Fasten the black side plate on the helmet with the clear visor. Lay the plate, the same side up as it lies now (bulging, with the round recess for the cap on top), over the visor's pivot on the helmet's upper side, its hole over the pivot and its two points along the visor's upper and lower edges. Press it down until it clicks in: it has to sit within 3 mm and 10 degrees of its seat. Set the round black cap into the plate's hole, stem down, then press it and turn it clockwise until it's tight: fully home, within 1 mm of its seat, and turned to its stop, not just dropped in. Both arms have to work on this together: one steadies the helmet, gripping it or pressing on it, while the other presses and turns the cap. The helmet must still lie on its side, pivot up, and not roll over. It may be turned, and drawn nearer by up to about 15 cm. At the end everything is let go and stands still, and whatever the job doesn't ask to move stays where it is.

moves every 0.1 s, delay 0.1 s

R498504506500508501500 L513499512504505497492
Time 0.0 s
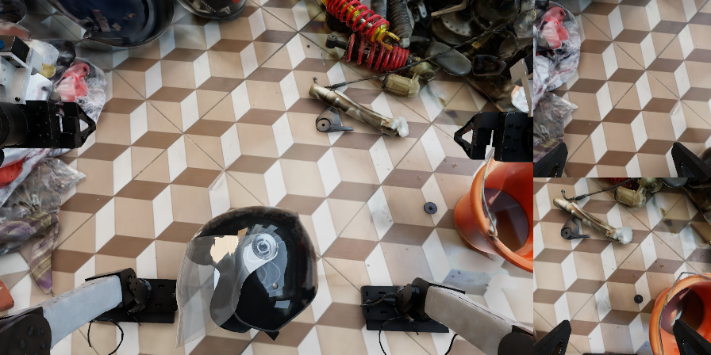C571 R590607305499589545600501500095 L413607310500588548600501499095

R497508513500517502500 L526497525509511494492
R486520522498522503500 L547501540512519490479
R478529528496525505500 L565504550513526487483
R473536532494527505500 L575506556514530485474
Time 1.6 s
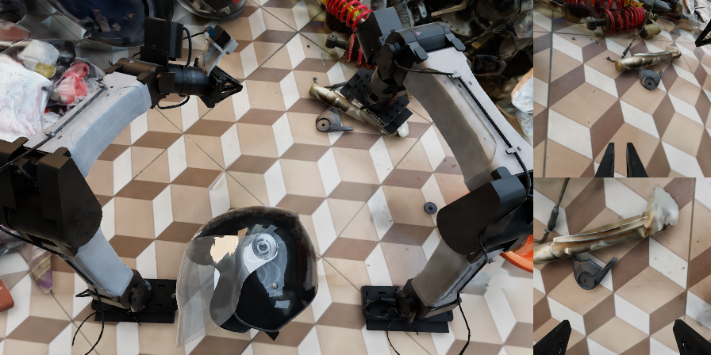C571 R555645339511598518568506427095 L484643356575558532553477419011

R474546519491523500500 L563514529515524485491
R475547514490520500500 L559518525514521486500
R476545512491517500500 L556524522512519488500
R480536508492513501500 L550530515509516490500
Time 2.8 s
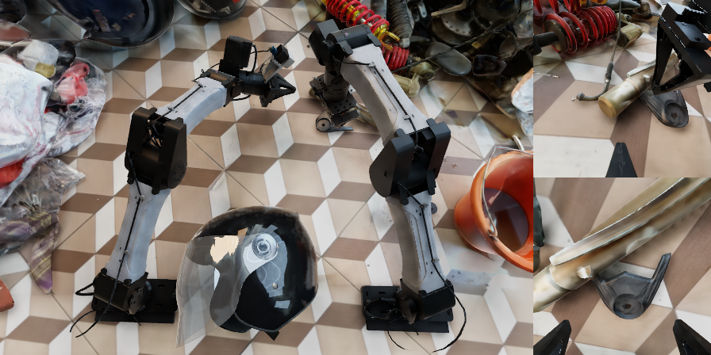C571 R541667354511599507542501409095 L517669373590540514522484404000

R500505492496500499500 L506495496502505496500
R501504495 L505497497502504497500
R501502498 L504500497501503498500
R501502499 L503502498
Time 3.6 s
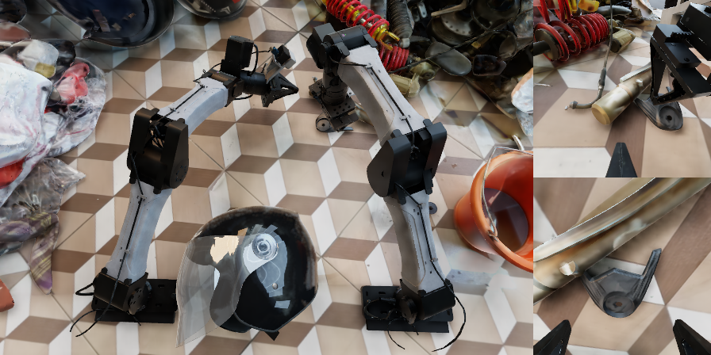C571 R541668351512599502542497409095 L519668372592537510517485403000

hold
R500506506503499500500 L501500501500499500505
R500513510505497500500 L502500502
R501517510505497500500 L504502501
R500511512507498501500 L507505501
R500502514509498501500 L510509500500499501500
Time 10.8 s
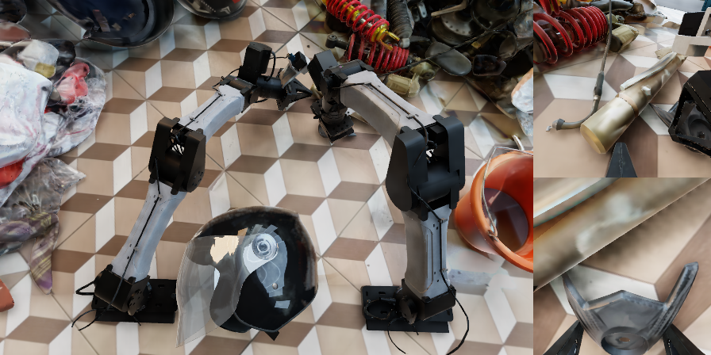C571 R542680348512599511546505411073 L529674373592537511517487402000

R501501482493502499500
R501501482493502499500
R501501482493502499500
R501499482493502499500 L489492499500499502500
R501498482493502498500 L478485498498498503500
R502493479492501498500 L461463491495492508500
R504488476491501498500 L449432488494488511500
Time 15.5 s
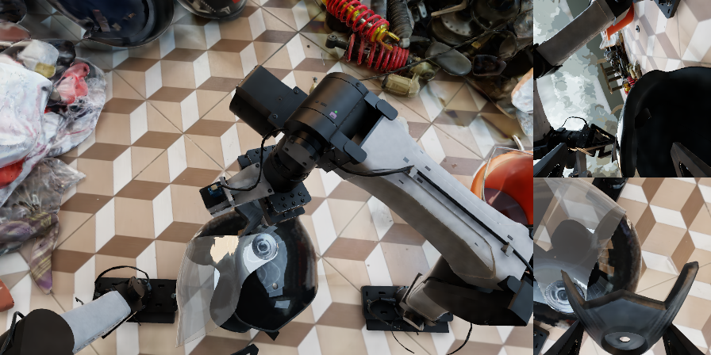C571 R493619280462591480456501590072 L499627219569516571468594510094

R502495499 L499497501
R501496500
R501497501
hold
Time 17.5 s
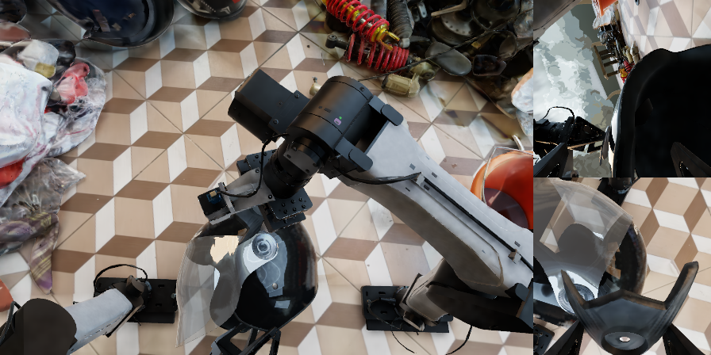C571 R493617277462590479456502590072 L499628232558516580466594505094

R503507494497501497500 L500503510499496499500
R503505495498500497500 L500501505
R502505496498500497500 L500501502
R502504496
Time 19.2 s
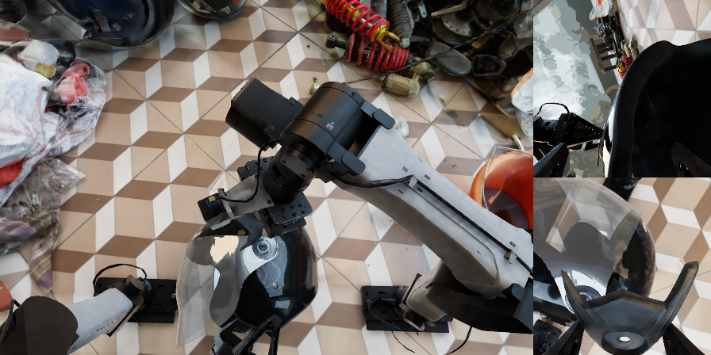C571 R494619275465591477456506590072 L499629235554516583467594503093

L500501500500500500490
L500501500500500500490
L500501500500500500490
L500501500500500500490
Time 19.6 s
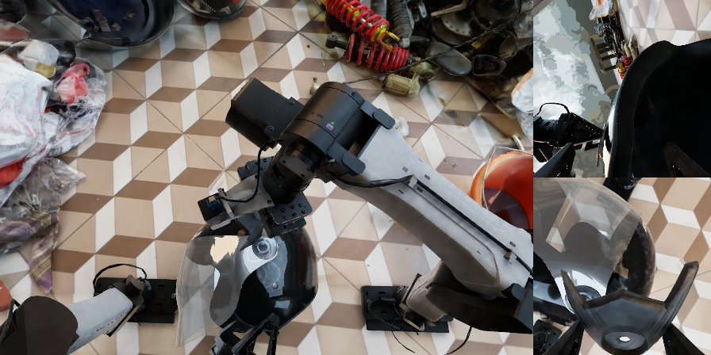C571 R494619275465591477456506590072 L499629235554516583467594503080

L500501500500500500490
L500501500500500500490
L500500500500500500490
L500500500500500500490
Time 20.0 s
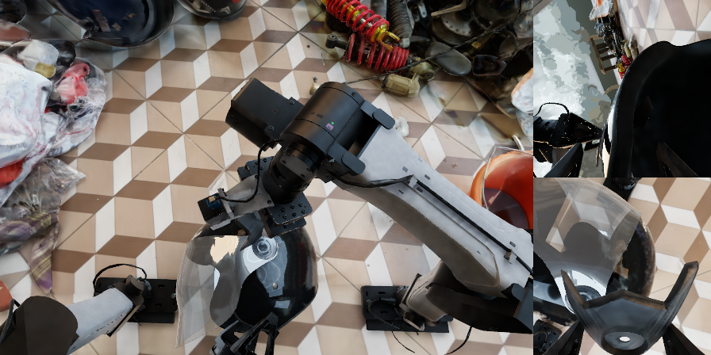C571 R494619275465591477456506590072 L499629235554516583467594503066

L500500500500500500490
L500500500500500500490
L500500500500500500490
L500500500500500500490
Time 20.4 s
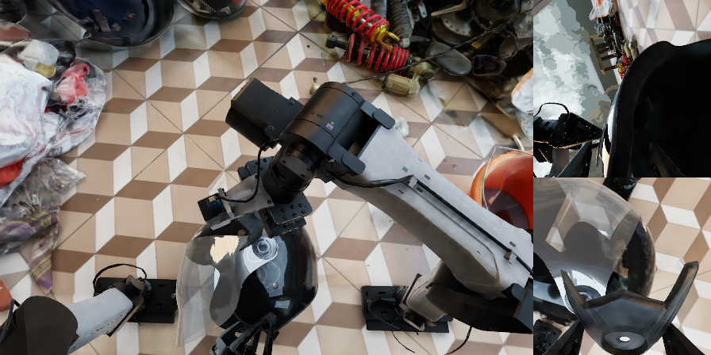C571 R494619275465591477456506590072 L499629235554516583467594503051

L500500500500500500490
L500500500500500500490
L500500500500500500490
L500500500500500500490
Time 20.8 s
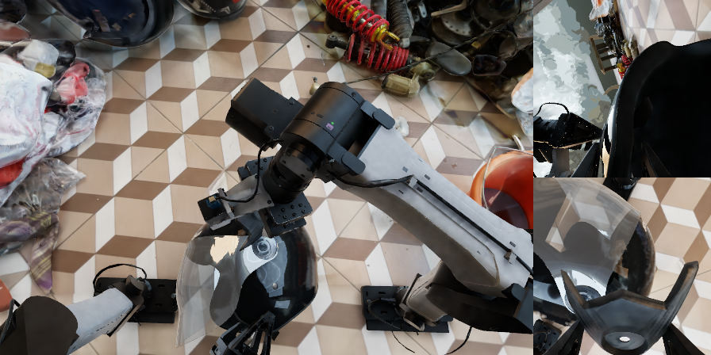C571 R494619275466591477456506590072 L499629235554516583467594503036

L500500500500500500490
L499500500500499500490
L499502500499499501490
L498503500499499502490
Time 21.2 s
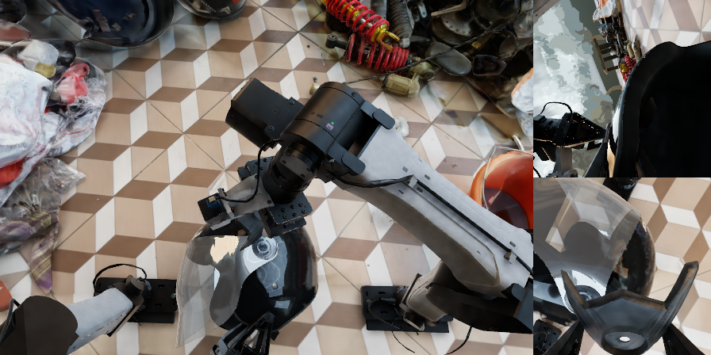C571 R494619275466591477456506590072 L500628235555514582469595505023

L499504499499499502490
L499504499499499502495
L499504499498499501495
L500504499498499501495
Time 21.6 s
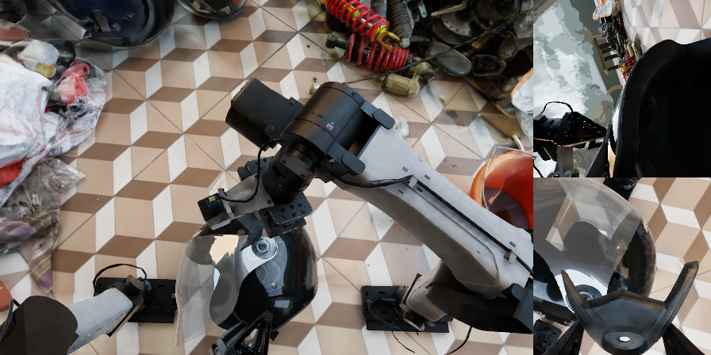C571 R494619275466591477456506590072 L499628236555514582468595506023

L501504499498499500505
L501503499
L500503499
L500503499
L500503499
L500503499
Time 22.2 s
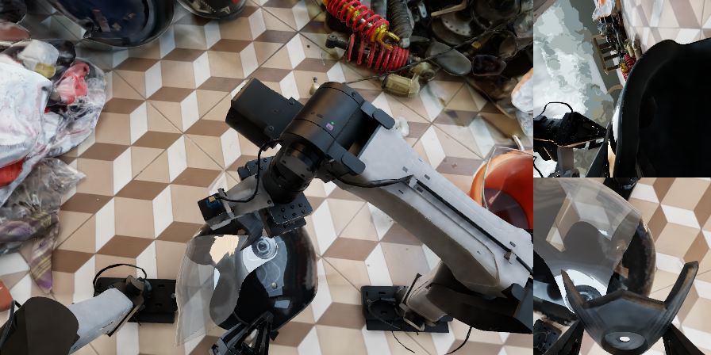C571 R494619275466591477456506590072 L500628235555514583467594506023

L500503499
L500503499
R502501493499500499500 L500503499
R505501485498500498500 L500502499
R508500477497500498500 L500502500
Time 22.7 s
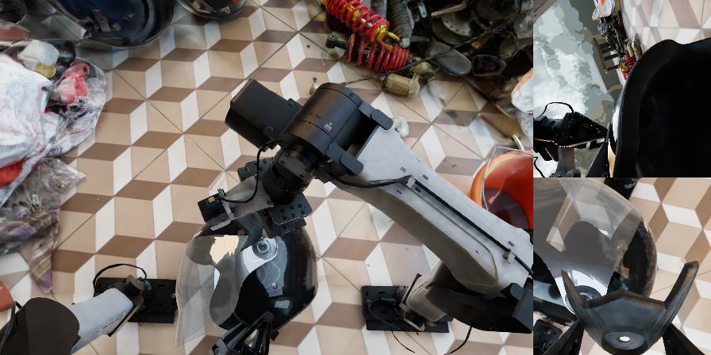C571 R494620274467591476456508590072 L500628235555514583467594506023

R510495473498501499500 L500502500
R510489475 L500502500
R509485478500502502500 L499502500
R506489485500502502500
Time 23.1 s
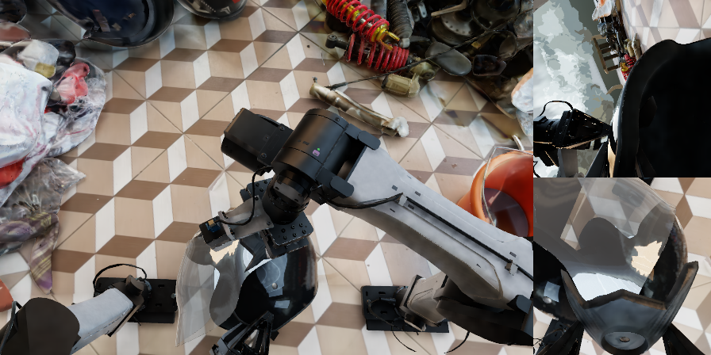C571 R496623266472592471456515589072 L500628235555514583467594506023

R504495490499502500500
R502501492
R499502494
R498503496501501503500 L499502500
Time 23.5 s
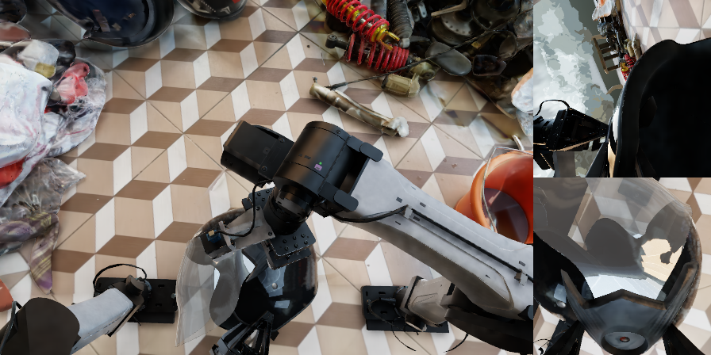C571 R496624263474592470457517589072 L500628235555514583467594506023

R499503498502501502500
R499504500502501502500
R499505500
R498507499
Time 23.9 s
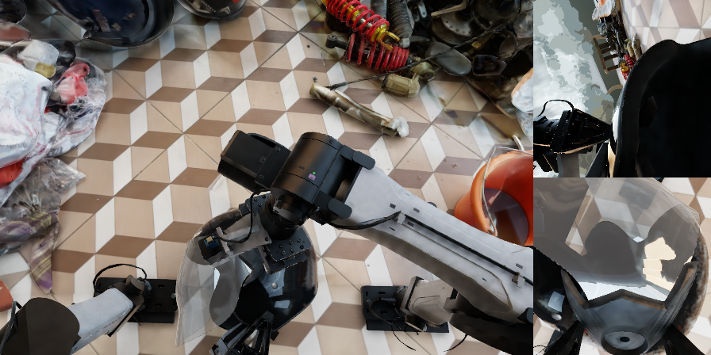C571 R495626262472591470456516588072 L500628235555514583467594506023

R498509499
R497512498
R497512498
R497514498
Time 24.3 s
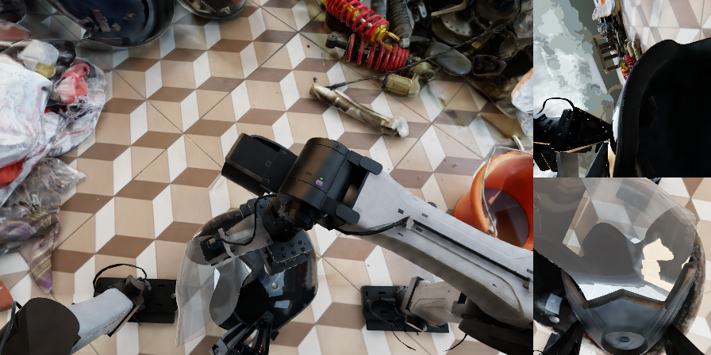C571 R495626262470591472457514589072 L500628235555514583467594506023

R496517497
R496518496499500497500
R496518497499500497500
R496518497498499496500
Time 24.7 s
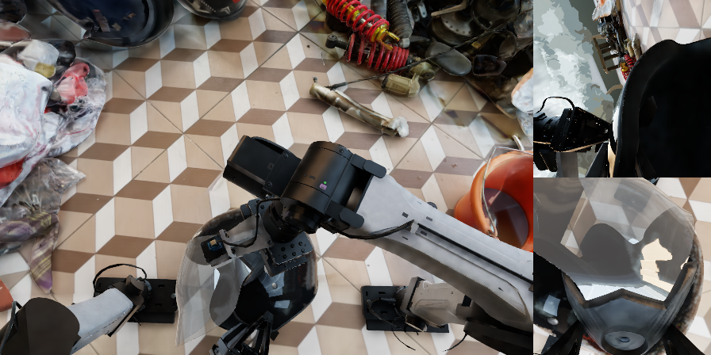C571 R495627262469591473457512590072 L500628235555514583467594506023

R496518497497499496500
R496518496497499496500
R496518497497499496500
R496518496497499496500
R496518497497499496500
R496518497497499496500
R498513497497499496500
R500508497497499495500
R500505498497499496500
R499502500498499496500
R499503500498499497523
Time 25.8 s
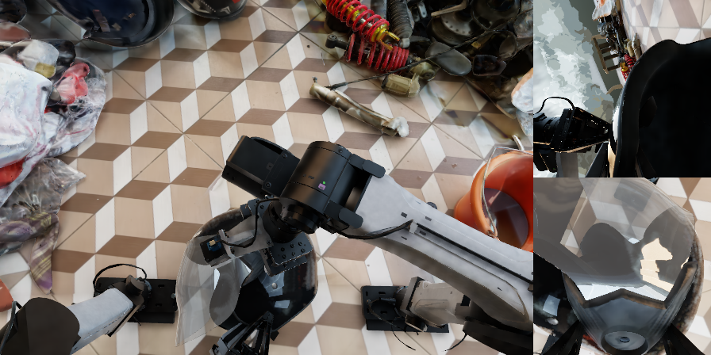C571 R495627262470591473457512590072 L500628235555514583467594506023

R498503500498500498523
R499502499499500499514
L500502500
R501500498
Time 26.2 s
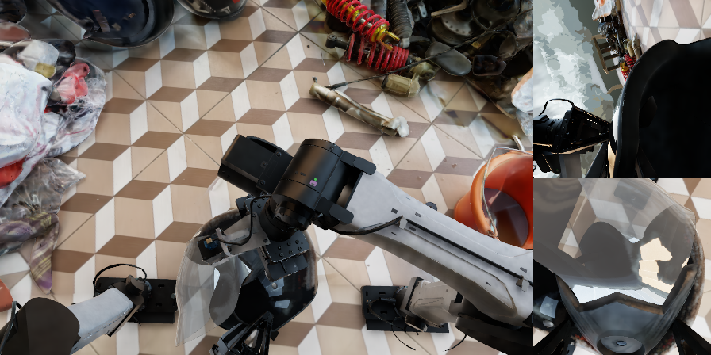C571 R494627262471592472457514589094 L500628235555514583467594506023

hold
R506494497498499498500
R511489497497499497500
R511480500498499498500
R510472504500499501500
R509472505502499504500
R510476505502500505500
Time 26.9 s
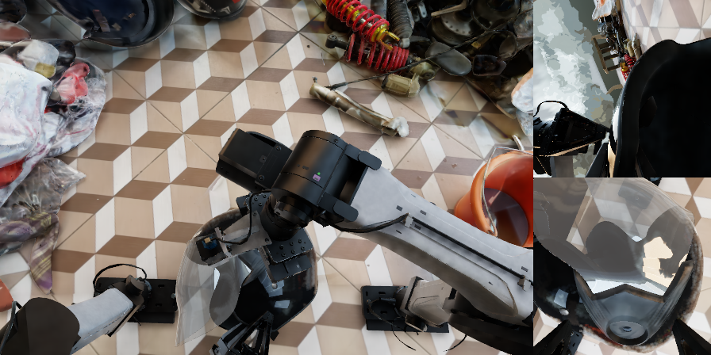C571 R495623262473592471457515589094 L500628235555514583467594506023

R510485503501500503500
R507487502501500504500
R505487501502499504500 L499502500
R505487501502499505500
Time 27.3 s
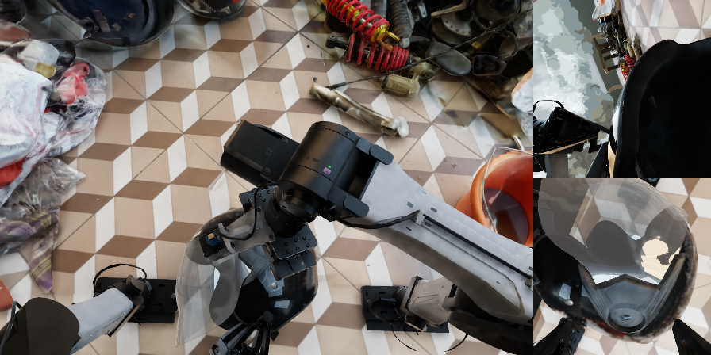C571 R497621263473592472457515589094 L500628235555514583467594506023

R505487501502499505500
R505487501502499505500
R504488500501500504500
R503491499501500503500
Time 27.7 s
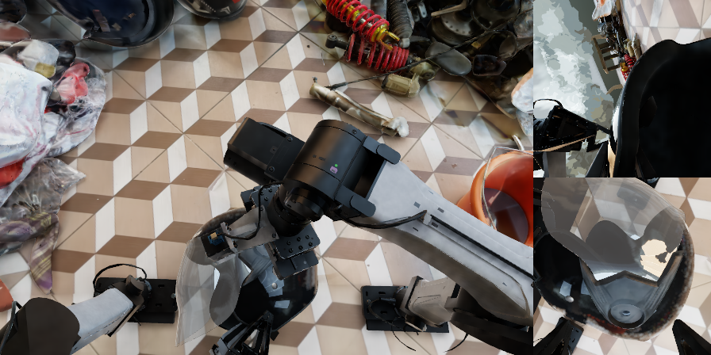C571 R497620263471592473457513589094 L500628235555514583467594506023

R501495499 L500502500
R500498499
hold
hold
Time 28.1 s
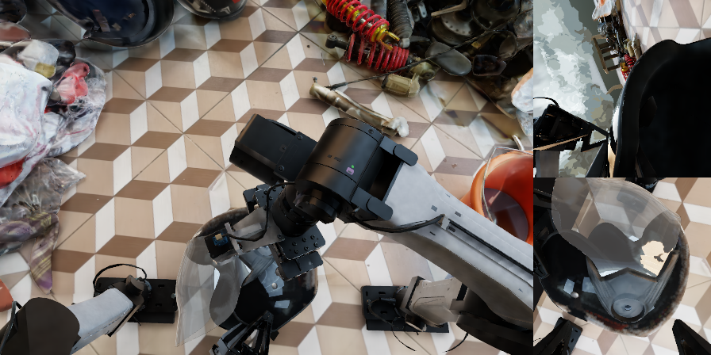C571 R498618263469591473456511589094 L500628235555514583467594506023

hold
L499502500
L499502500
R500495512503501502500 L500501500
R501489523508503506500
R512484543514507507495 L500500500499500500508
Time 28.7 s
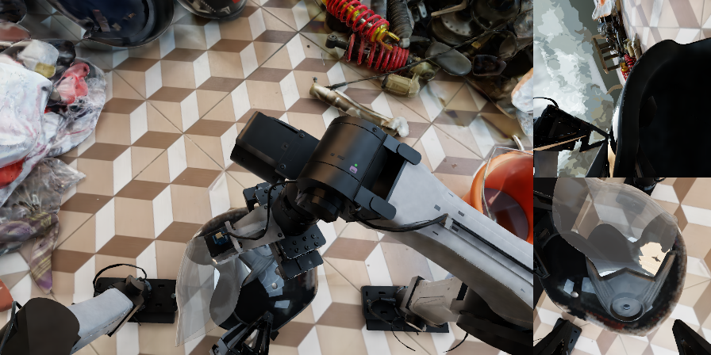C571 R498616264467591475457509590094 L500628235555514583467594506023

R524484556519511506495 L500500499
R538487563524513503490 L500500499499500500514
R547493562525514499491
R554506555523514492490 L500498501502501502496
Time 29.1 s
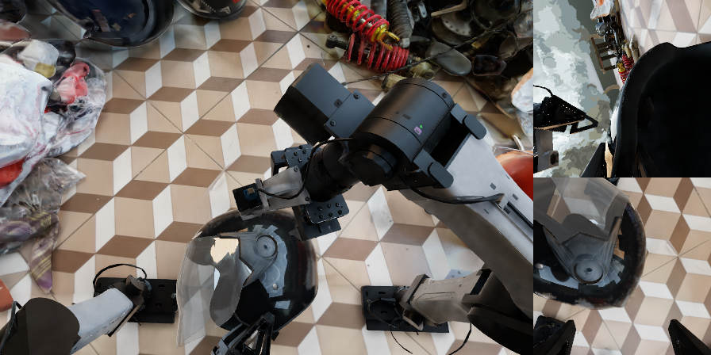C571 R507611279460591491469496595084 L500629235554517583469595501032

R557517551520514487493 L500493501506502502490
R560525546517515483490 L499494502506502503500
R563528542515515482493 L497497504506501504500
R565530535512514480491 L497497504507501505507
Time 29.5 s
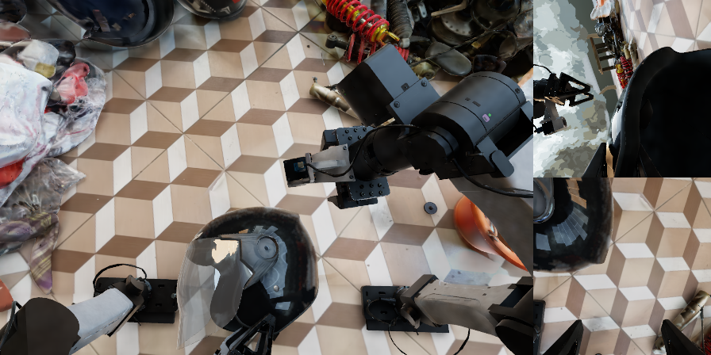C571 R526616292471595510484485598071 L500629234554517582472596499026

R566531531510514478494 L497497504507501505507
R566534525507513477491 L498496503507502505510
R567537521504513476493 L499494503508502504506
R567540516501512475490 L499494503508502504540
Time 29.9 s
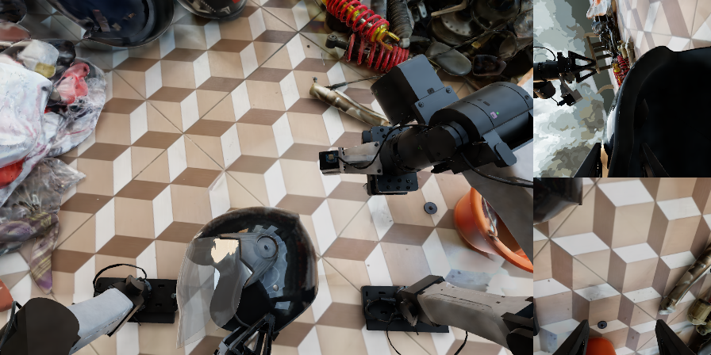C571 R547626298493598516497484599060 L500630234553520583470595496037

R566540513499511475494 L500494502508502503540
R564542510498509476495 L502493501506503501538
R563545508496507477500 L503492500505503498518
R561549505495505479500 L504491496503504497509
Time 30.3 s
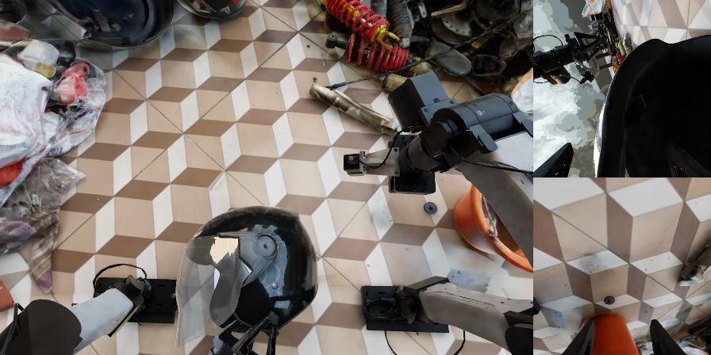C571 R566639299514599509507490599052 L499631235551519584464593500089

R560552504494504481500 L504491493502505496500
R556553500494502485500 L502492486501507496500
R553553497495501487500 L501493480500508496500
R545546495497500490500 L500493473499511496500
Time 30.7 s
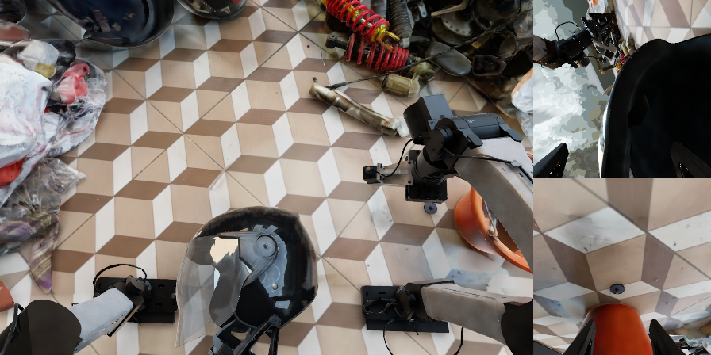C571 R583655297528596498514498599051 L499630234554517582464593504093

R538540494498499491500 L499493470499512496500
R528529496499498493500 L498493471499511496500
R522523497499498494500 L498493473498511496500
R515514500499498494500 L498493479498508496500
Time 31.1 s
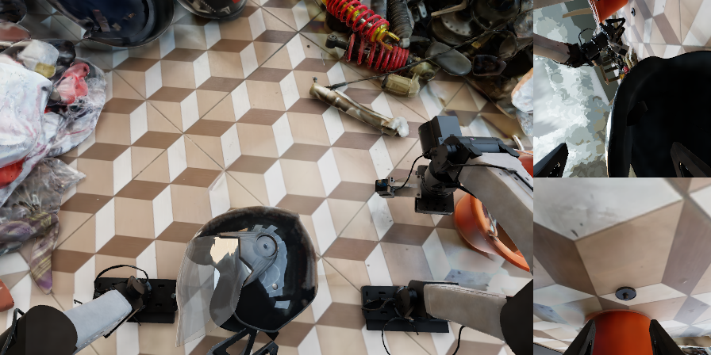C571 R593666293531595494517501599051 L498630226563517576465593509093

R511510500499498494500 L499494484498506496500
R508507500498498495500 L500493490498504496500
R507507498498498495500 L501493493498503496500
R507507496497498495500 L502493495498502496500
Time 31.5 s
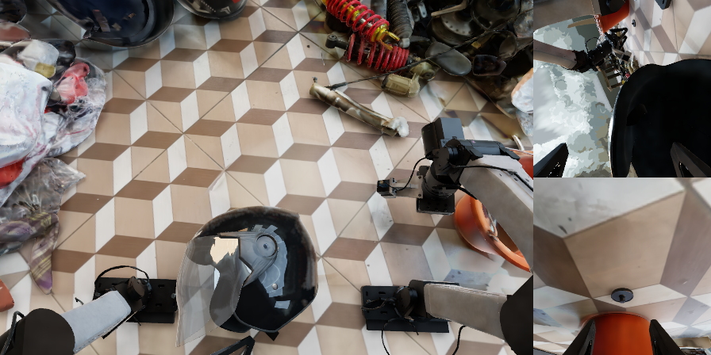C571 R594668294532595495516499599051 L497630222567517572465593511093

R507506496497499495500 L502493495498502496500
R506505497498499496500 L502493495498502496500
R504503499499499497500 L502493495498502496500
R502501499 L502494496498502496500
